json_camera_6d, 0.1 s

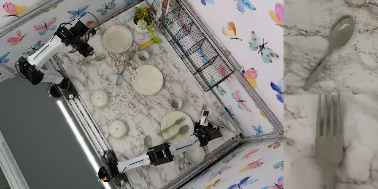R 379 162 1429, 21 -43 88, 98 14 -16, 10. L -326 -272 1357, 17 7 98, 71 68 -17, 89. Camera 1445, 0 -23 -97
{"right": {"position": [0.379, 0.162, 1.429], "rotation": [0.056, -0.893, -0.447, 0.977, 0.142, -0.161], "gripper": 0.010}, "left": {"position": [-0.326, -0.272, 1.357], "rotation": [0.682, -0.728, -0.070, 0.711, 0.682, -0.171], "gripper": 0.089}}

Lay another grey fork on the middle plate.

{"right": {"position": [0.379, 0.162, 1.432], "rotation": [0.065, -0.900, -0.431, 0.975, 0.149, -0.165], "gripper": 0.000}, "left": {"position": [-0.326, -0.272, 1.357], "rotation": [0.682, -0.728, -0.069, 0.711, 0.682, -0.171], "gripper": 0.090}}
